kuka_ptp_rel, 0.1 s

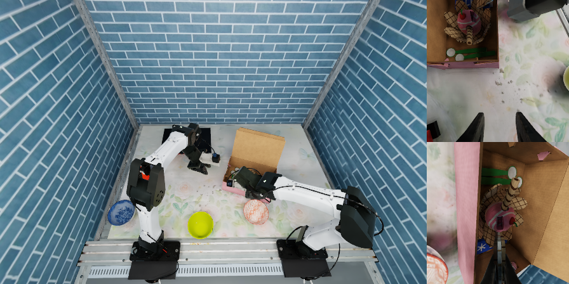R joints 53 83 55 -43 30 -34, 251 -113 120, 56 -8 -83, 82 -11 56, 9. L joints -20 109 94 -74 32 88, 308 93 159, -17 -50 -85, -95 32 0, 37. Camera -135 77 889, 64 -2 -77, -1 -100 1

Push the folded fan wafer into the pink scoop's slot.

R: PTP_REL {A1 -0.29, A2 0.30, A3 -0.33, A4 0.90, A5 0.39, A6 0.05}
R: GRIP(0.0)
L: PTP_REL {A1 -0.04, A2 0.01, A3 0.10, A4 -0.01, A5 -0.01, A6 -0.01}
